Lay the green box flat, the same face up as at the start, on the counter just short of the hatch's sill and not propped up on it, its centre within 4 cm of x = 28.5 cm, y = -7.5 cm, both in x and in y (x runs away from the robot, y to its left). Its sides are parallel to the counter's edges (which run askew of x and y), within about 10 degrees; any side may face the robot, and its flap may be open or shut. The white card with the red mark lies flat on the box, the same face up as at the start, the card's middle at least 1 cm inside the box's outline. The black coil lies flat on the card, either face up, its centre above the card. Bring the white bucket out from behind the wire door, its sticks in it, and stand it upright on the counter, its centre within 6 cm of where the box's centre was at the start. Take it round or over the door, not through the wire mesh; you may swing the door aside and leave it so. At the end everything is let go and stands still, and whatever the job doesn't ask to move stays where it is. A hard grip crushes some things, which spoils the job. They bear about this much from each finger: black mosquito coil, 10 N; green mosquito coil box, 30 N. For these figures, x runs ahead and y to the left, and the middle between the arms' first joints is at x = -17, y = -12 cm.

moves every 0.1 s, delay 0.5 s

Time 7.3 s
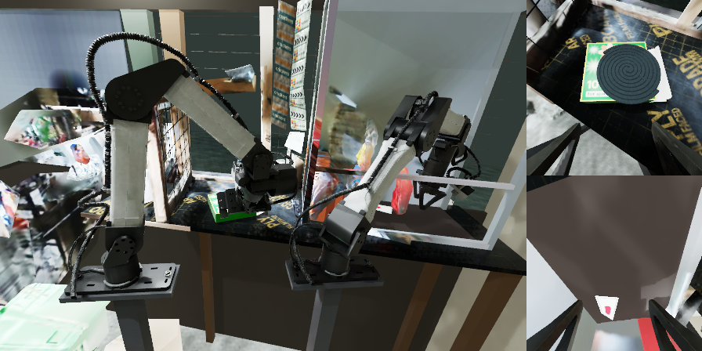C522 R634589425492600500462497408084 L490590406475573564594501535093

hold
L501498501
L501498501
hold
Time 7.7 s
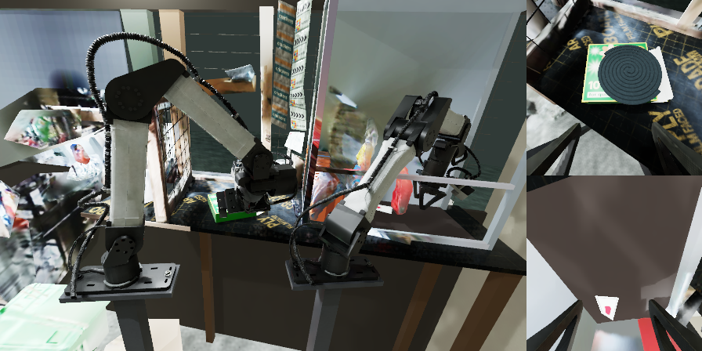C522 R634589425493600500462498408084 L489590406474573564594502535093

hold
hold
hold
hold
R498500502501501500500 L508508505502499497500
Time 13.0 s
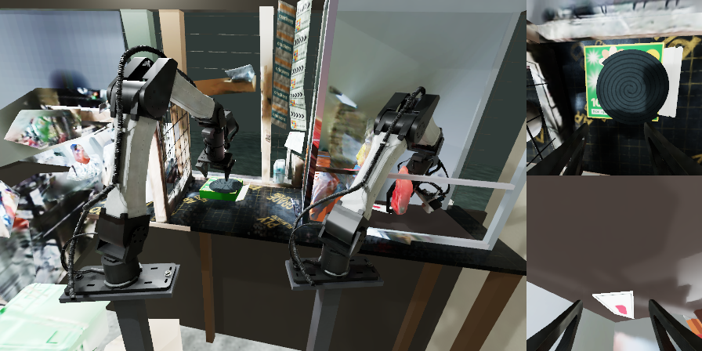C522 R619600435483598512436498423084 L466585450495595530599509487070

R497494503 L524504515504501492500
R498497501 L525503518505501491500
L526502520507501491500
L527500523508501491500
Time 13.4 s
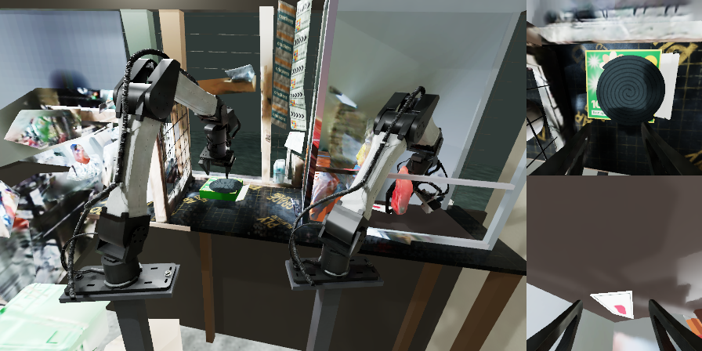C522 R618599435483598512436498423084 L467584452495596529599509488066

L528500524509501490500
L527500523508502491500
L526501521507502491500
L524502518506502492500
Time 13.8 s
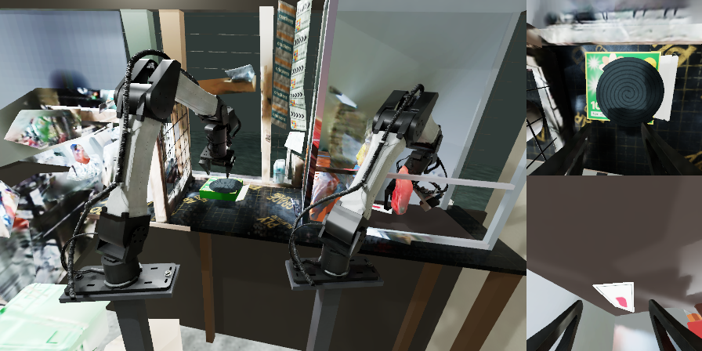C522 R617597437483597515436500423084 L467584453495595530599509489066

L524503517505502492500
L524503516505502492500
L523503515504502492500
L521502514504501493500
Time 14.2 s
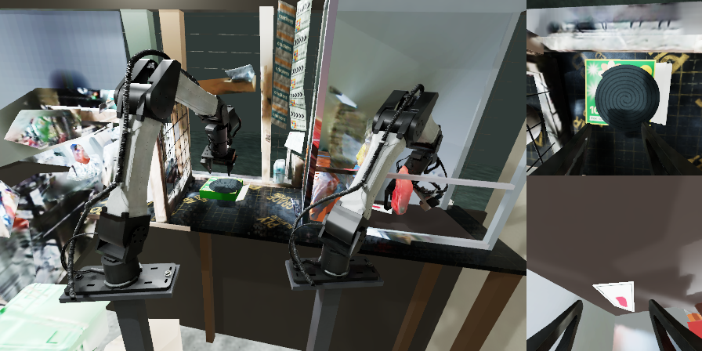C522 R617597437482597515436500423084 L468583455496594533599507489066

L515499511504501494500
L509497508503500496500
L504497505502500498500
L501498502
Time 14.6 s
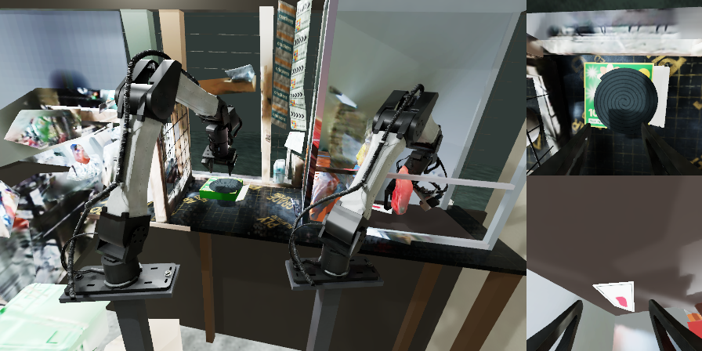C522 R617597437482597515436500423084 L470583456498594535599507489066

hold
L499501499
L499502499
L499502499
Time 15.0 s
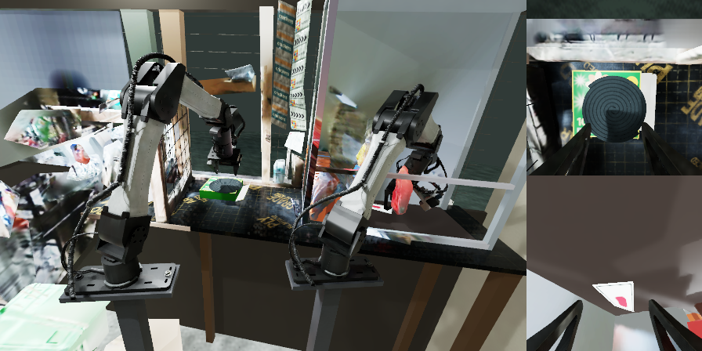C522 R617597437482597515436500423084 L474584459503593537599502488066

L499501499
hold
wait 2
L499501498
L499501498
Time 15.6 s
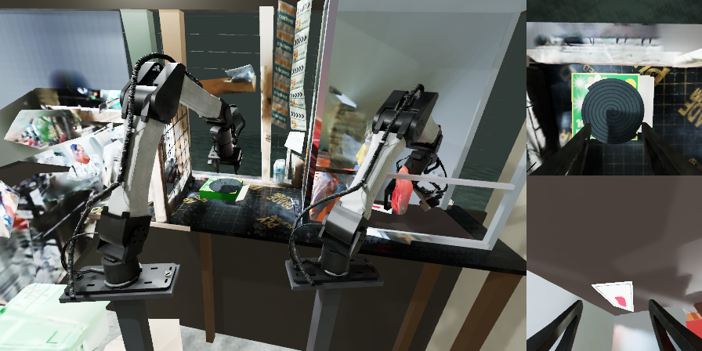C522 R617597436482597515436500423084 L474583460504592538599501488066

L499501498
L499501498
L499501498
L499501498
L499501498
R499504501 L499501498
R497507501
R496510501
R497510502
R501509504
R504509505502501498500
R504509505502501498500
R504508505
R504507504
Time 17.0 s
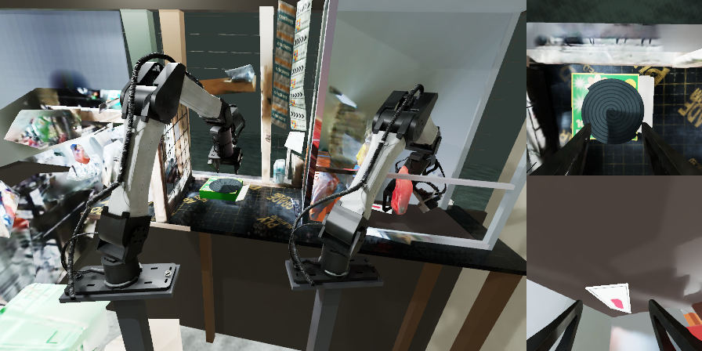C522 R615599435480597513436497423084 L474583460504592538599501488066

R504507504
R503506504
R503506503
R503506503
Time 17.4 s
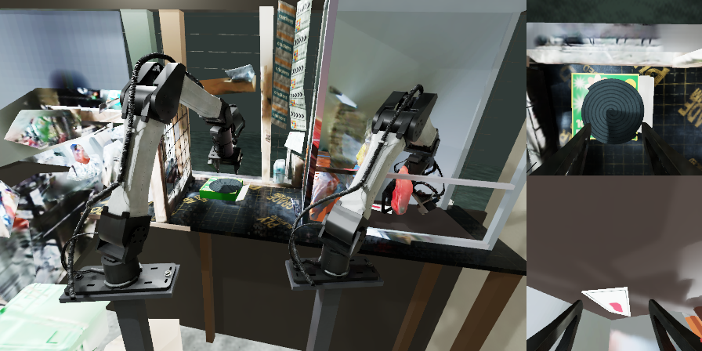C522 R615600436480597513436498423084 L474583460504592538599501488066

R502505503
R502504502
R501504501500500500495
R500504500500500500495
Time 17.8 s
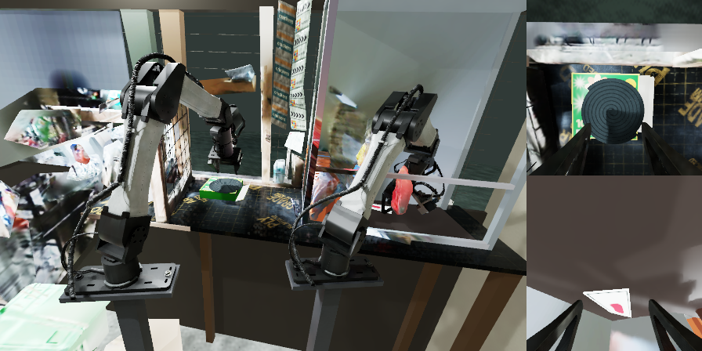C522 R615601436481597514436499423084 L474583460503592538599501488066

R499503499499500501495
R499503499499500501495
R499502499499500501495
R499502499499500501495
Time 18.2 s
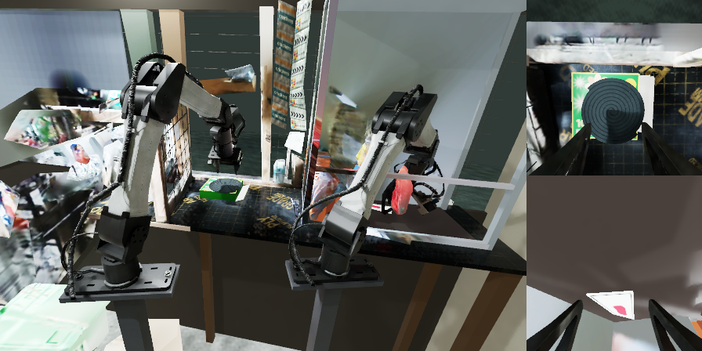C522 R616601437483597515436500423083 L474583459503593538599501488066

R499502499499500501495
R499502499499500501495
R499502500500500501495
R499501500500500501495
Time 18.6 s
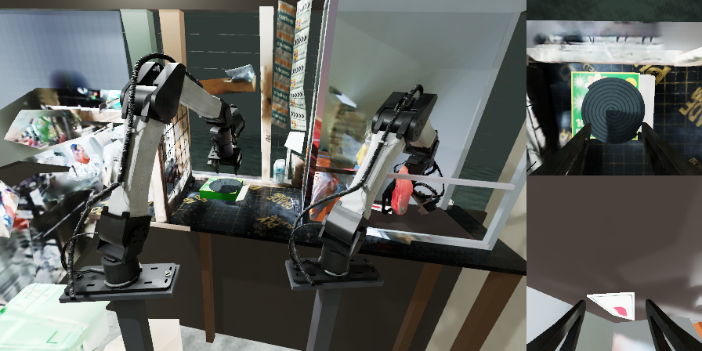C522 R616601437483597515436501424076 L474584459503593537599501488066

R500501500500500500495
R500501500500500500495
R500501500500500500495
R500501500500500500495
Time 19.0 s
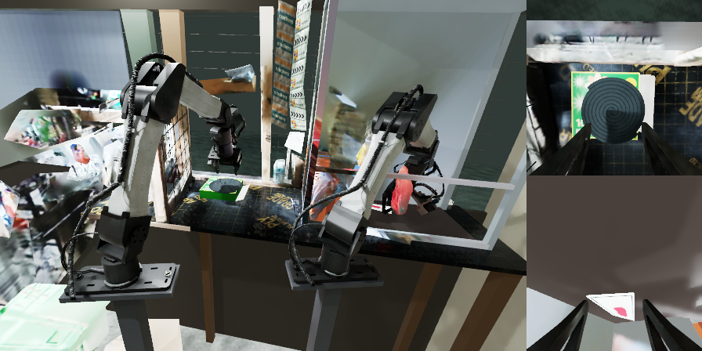C522 R616602437483597515436500424069 L474584459503593537599501488066

R500501500500500500495
R500500500500500500495
R500501500500500500495
R500501500500500500495
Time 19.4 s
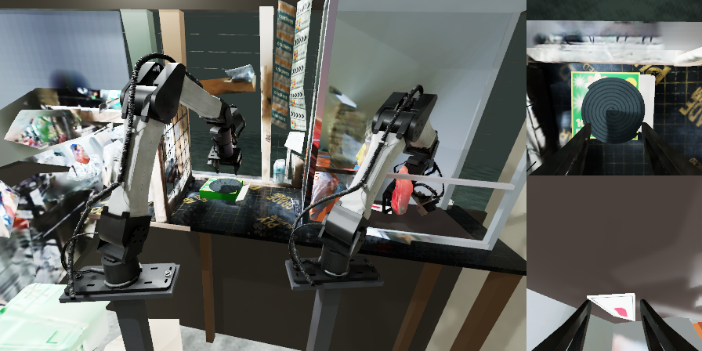C522 R616602437482597515436500424061 L474584459503593537599501488066

R500500500500500500495
R500500500500500500495
R500500500500500500508
hold
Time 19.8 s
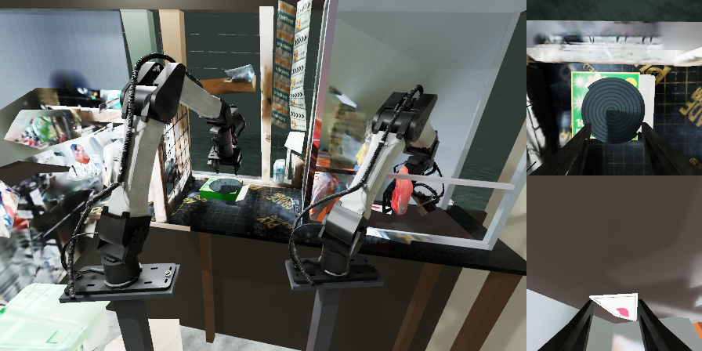C522 R616602437482597515436500424055 L474584459503593537599501488066

hold
hold
hold
hold
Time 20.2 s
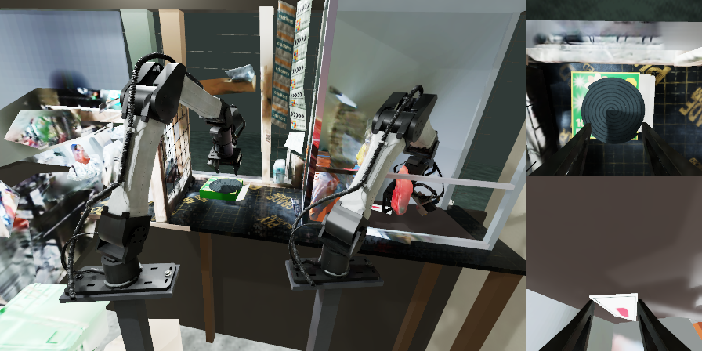C522 R616602437482597515436500424054 L474584459503593537599501488066

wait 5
R500493493498499501500 L500508508493501500500
R500485487496497503500 L500516516487502501500
R510483477493491502500 L500522525483502502500
R521483468491485500500 L496528526480502503500
R521488468492486499508 L491525513482502503500
R526490463491483498500 L492522509486502502500
R500500500500500500500 L500500500500500500500
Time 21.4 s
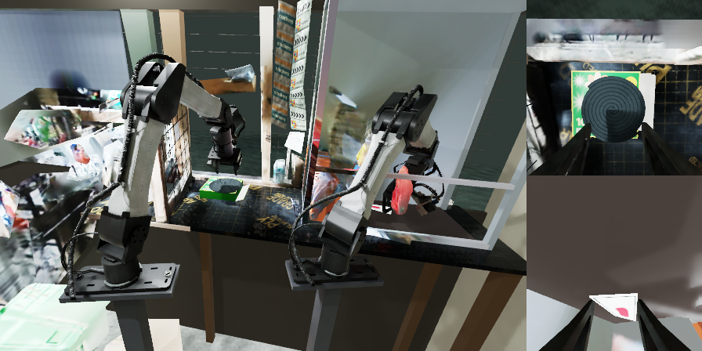C522 R615602436482597515436500423054 L475584460503593535599501488066

R500500500500500500508 L500500500500500500500
R497500500
R501494500 L500493506
R502494500501500499508 L500493506
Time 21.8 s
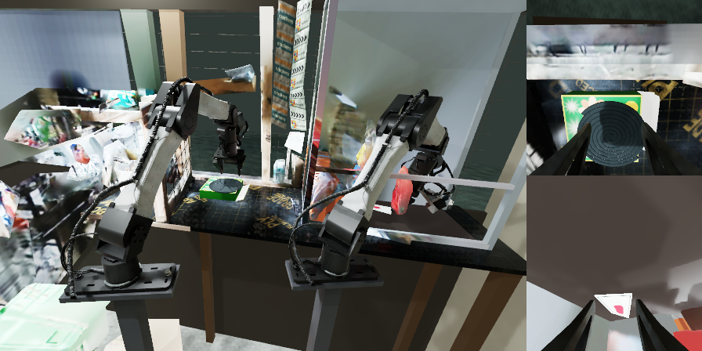C522 R621599432481598509443496418052 L476589470502597524599501486066

R502494499 L500492506
R499491501501501499517 L500493506
R497487502501501500518 L501493506
R495487514507505498520 L501494505
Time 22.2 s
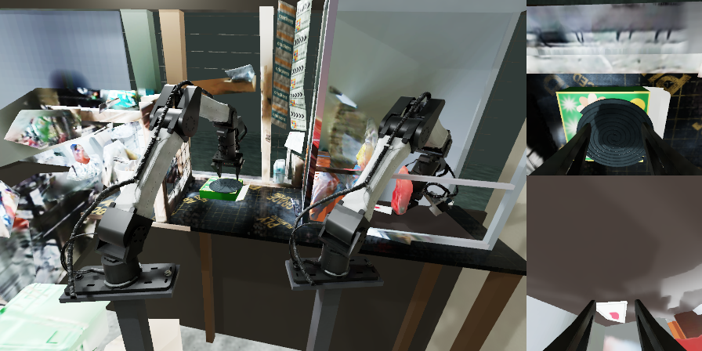C522 R621600430480598506444493417050 L475592468501598519599502485066

R493487526512508497511 L501496503
R490488532516511496506 L500498501
R500500500500500500500
R500500500500500500500
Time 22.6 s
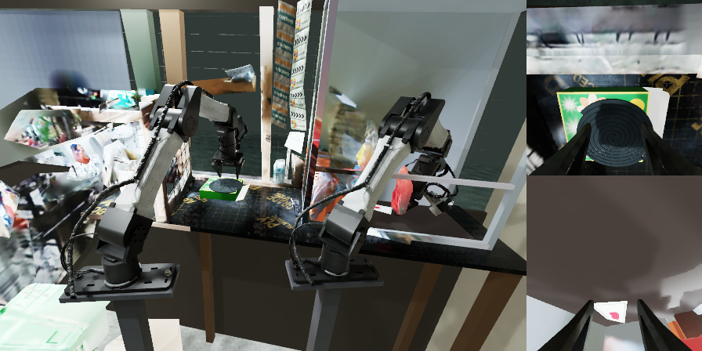C522 R621600430480598506444493417060 L475592469502598520599501485066

R504499497
R501498497
R501498496
R501498496
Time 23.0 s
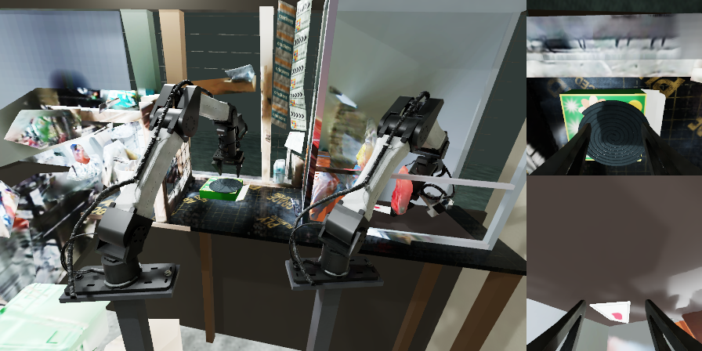C522 R619602432479597509440495420076 L475590469502598521599501485066

R500495496499499501500
R499491496500500501500
R499487497501501501500
R499484498
R498485502503501500500
R497485505504502499500
R496486508505502498500
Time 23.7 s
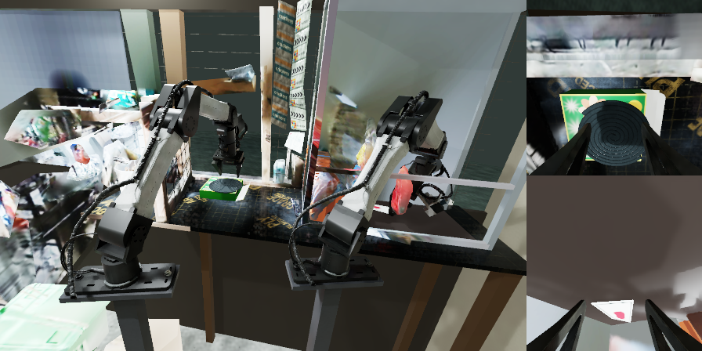C522 R619602433479597510440495420076 L475590469502598521599501485066

R494486510506503497500
R493487510506503497500
R491487512506502497500
R493490512506502497500
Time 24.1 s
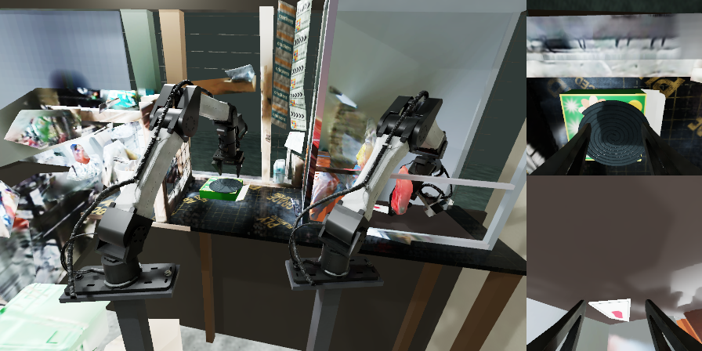C522 R619601433478597509440494420076 L475590469502598521599501485066

R495493510505501497500
R496496508504501498500
R497498506504501498500
R496499505503501499500
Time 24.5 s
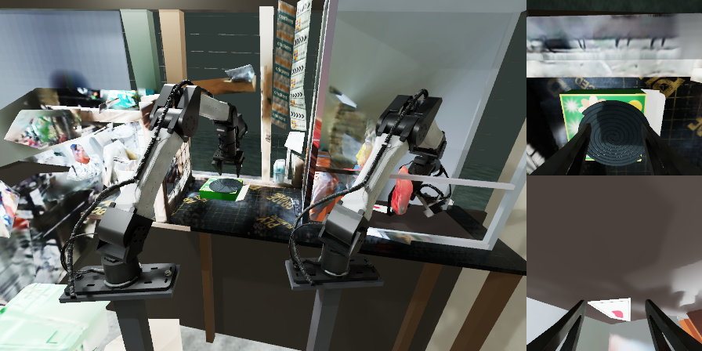C522 R618602433479597511438495422076 L475590469502598521599501485066

R495499504
R495499504
R494499503
R493499502502500500495
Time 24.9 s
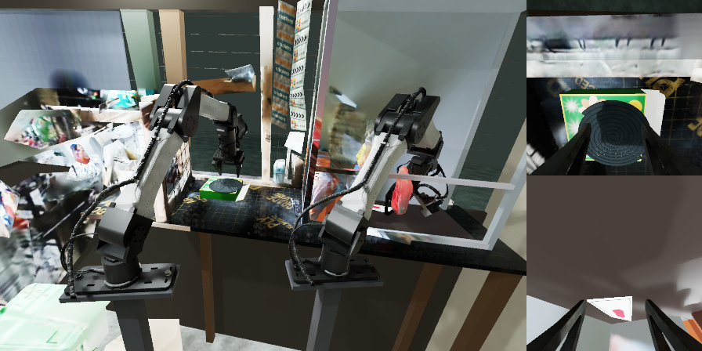C522 R617602434480597512437497422076 L475590469502598521599501485066

R493499501502500500495
R491498500501500501495
R490498497501500501495
R489498496501500501495
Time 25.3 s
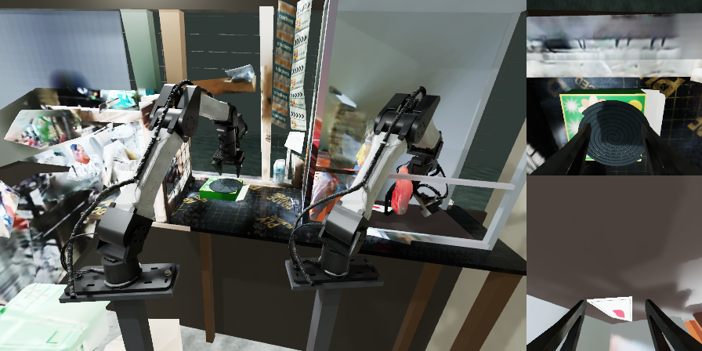C522 R617602434480597513437497423076 L475590469502598521599501485066

R489498496501500501495
R489498496500500501495
R490498496500500501495
R493498494500499501495
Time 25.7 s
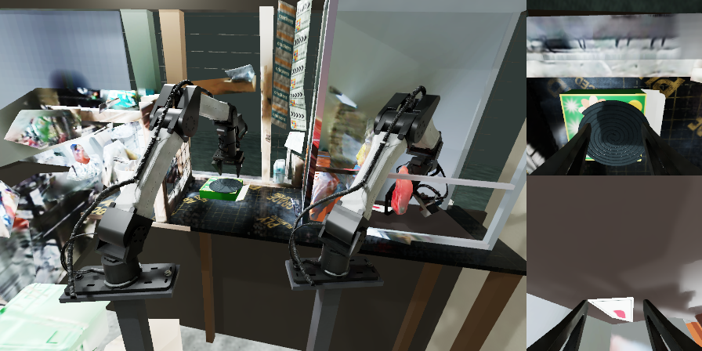C522 R617602435481597514436499423069 L475590469502598521599501485066

R496498492499499501495
R502498488498498501495
R507498484498498502495
R511497483498497502495
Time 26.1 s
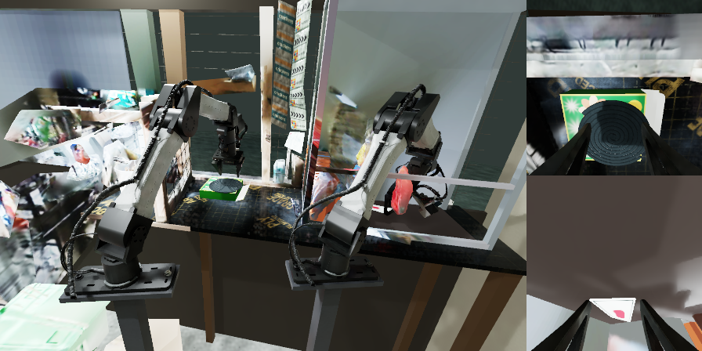C522 R616602434481597514436499423062 L475590469502598521599501485066

R516497482497498501495
R519497483497497500500
R518498483497497500500
R519497482497496500508
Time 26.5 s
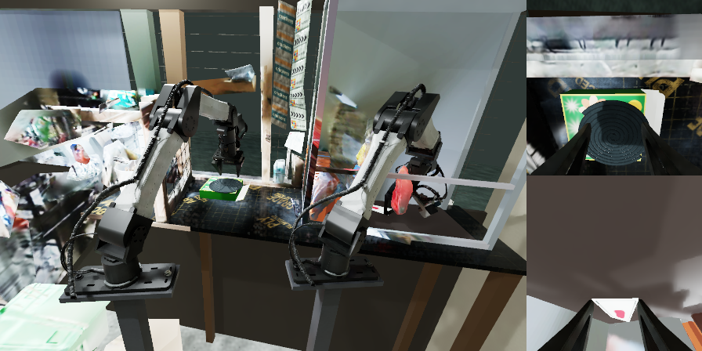C522 R615602433480597514437498422055 L475590469502598521599501485066

R519497481497496499500
R520497480497496499500
R519498479497496499500
R520497479497496499500
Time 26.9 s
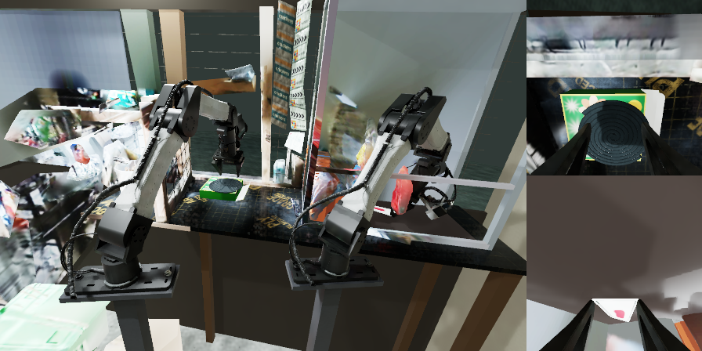C522 R620602430479597513438497422054 L475590469502598521599501485066

R519497479497496499500
R519497479497495500500
R518497479497495500500
R515497484498496499500
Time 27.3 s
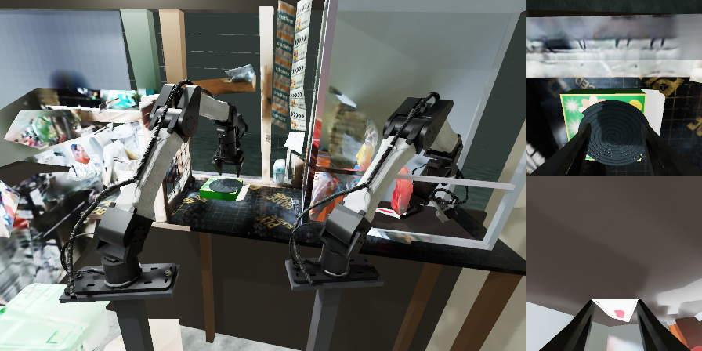C522 R626602426479597512440497420054 L475590469502598521599501485066

R511498487499497499500
R507498492499497499500
R506498495499498498500
R505497495499499498518
